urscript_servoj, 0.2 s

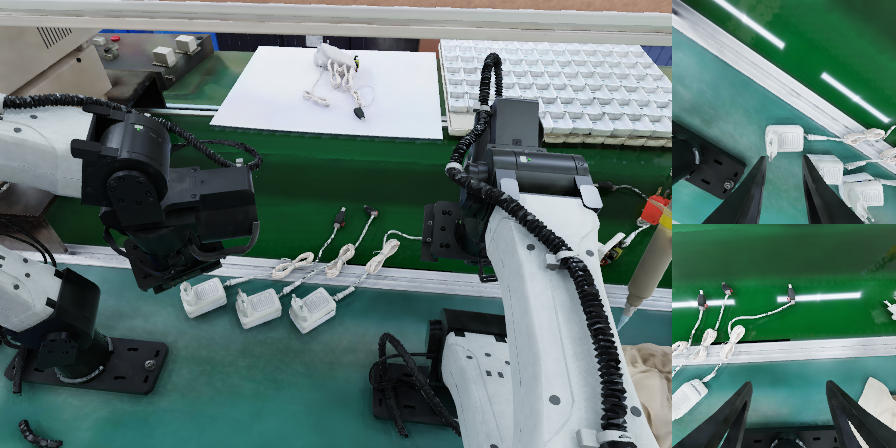R joints -3 31 34 -63 0 0, 155 -247 118, 50 -2 -87, -4 -100 0, 74. L joints -71 66 43 -69 -21 -106, 106 117 88, 33 17 -93, 55 -83 5, 36. Camera -227 -126 554, 68 8 -73, 11 -99 -2
servoj([-0.0453, 0.5426, 0.5913, -1.1020, -0.0030, -0.0001]) # right
rq_move(55) # right
servoj([-1.2387, 1.1596, 0.7467, -1.2101, -0.3716, -1.8445]) # left
rq_move(157) # left

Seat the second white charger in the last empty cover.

rq_move(54) # right
servoj([-1.0740, 1.1102, 0.8826, -1.3558, -0.2020, -1.6410]) # left
rq_move(159) # left
